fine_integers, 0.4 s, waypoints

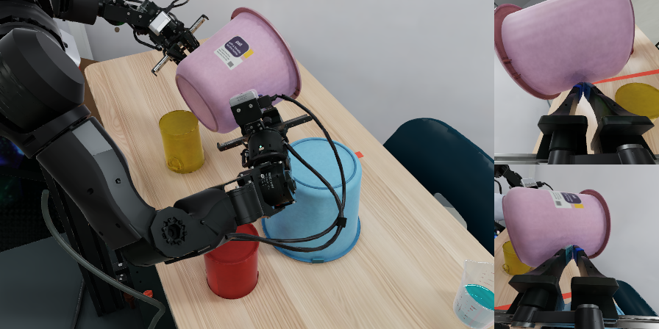R 339 -21 258, 32 94 9, 86 -33 39, 0. L 302 173 222, 35 -92 -19, -82 -20 -53, 0. Camera 54 -620 746, 29 65 -70, 92 -40 0
33856,-2101,25837,-12141,-13128,-17947,0,30215,17284,22245,13545,-16833,16875,0

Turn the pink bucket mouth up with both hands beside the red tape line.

33925,1217,24057,-9508,-17529,-18798,0,32552,17044,22993,9384,-20869,18444,0
